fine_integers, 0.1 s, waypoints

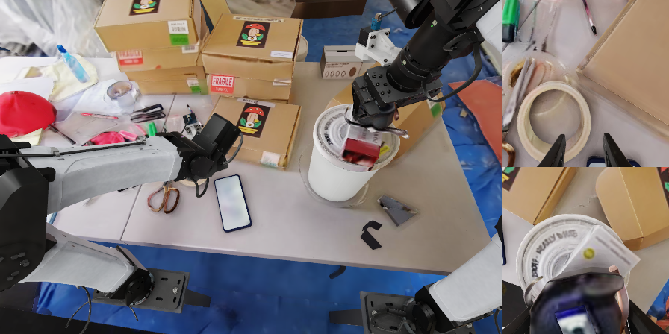R 327 -171 274, 21 9 -97, 40 -92 0, 75. L 319 200 73, 56 26 -79, 42 -91 0, 38. Camera -26 11 621, 51 10 -85, 10 -99 -5
32734,-17135,27449,-30139,-6239,-3514,7520,31877,19966,7271,-27768,-6107,-9591,3834

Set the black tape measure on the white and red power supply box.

33097,-17155,26571,-29583,-6535,-4947,6889,32041,20192,7408,-27565,-6120,-9782,3769
